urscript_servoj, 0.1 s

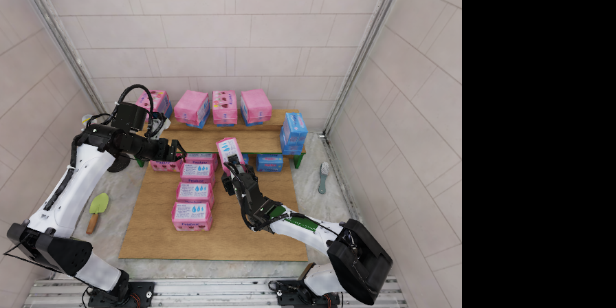R joints 44 81 44 19 29 -1, 361 -73 209, 94 22 -27, -27 95 -17, 67. L joints -17 92 105 -68 20 -10, 356 134 306, 41 -48 -77, 33 87 -37, 92. Camera -105 -59 860, 64 0 -77, -1 -100 -1
servoj([0.7691, 1.4197, 0.7663, 0.3377, 0.5043, -0.0094]) # right
rq_move(70) # right
servoj([-0.2884, 1.6076, 1.8373, -1.1916, 0.3519, -0.1792]) # left
rq_move(1) # left

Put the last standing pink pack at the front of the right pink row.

servoj([0.8887, 1.5032, 0.8296, 0.4238, 0.6786, -0.0169]) # right
rq_move(183) # right
servoj([-0.3211, 1.6806, 1.9572, -1.2513, 0.2588, -0.3197]) # left
rq_move(0) # left
